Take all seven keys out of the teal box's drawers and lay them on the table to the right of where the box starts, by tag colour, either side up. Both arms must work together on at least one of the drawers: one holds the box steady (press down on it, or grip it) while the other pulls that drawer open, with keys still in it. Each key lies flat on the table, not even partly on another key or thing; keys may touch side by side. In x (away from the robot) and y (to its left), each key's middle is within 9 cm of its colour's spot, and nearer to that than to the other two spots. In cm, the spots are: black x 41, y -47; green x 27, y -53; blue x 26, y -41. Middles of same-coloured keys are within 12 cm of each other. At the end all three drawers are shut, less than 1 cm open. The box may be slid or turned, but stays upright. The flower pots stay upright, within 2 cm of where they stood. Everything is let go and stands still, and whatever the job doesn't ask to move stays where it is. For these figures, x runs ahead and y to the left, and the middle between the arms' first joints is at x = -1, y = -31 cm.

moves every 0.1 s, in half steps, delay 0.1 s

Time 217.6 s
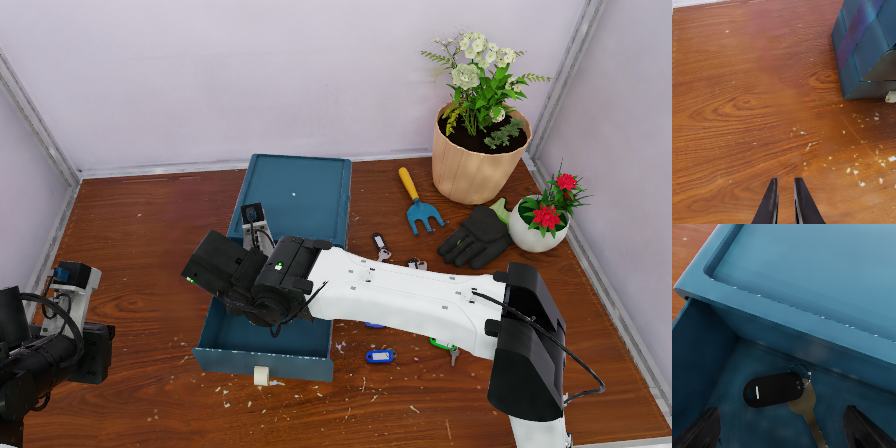C549 R473647350484572567597499525077 L420646326507570571599500490012

R500492498
R502494498
R502494498
R502494498
R502494498
R502494498
R502494498
R502494498
R502494498
R502496498
R502494500
R500504502
R499510506
R497516508
R499516506
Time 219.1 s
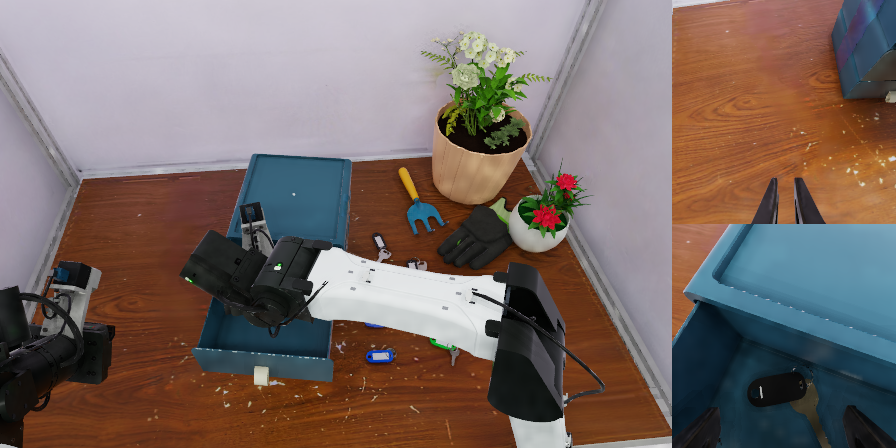C549 R473647350483572568597500525077 L420646326507570571599500490012

R501520508
R501524508498498498500
R501528510
R501528510
